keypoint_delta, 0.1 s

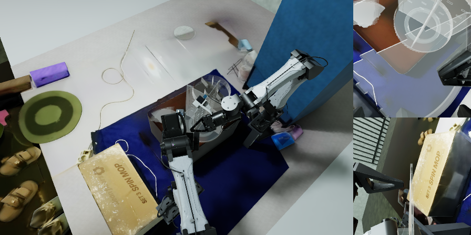R 70 731 385, -89 39 -23, 22 81 54, 4. L 27 737 348, 19 83 52, 98 -14 -13, 94. Camera 1023, 0 86 52, 100 0 0

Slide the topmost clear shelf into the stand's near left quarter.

R498496499502502500499495495 L499502500506498498498501499
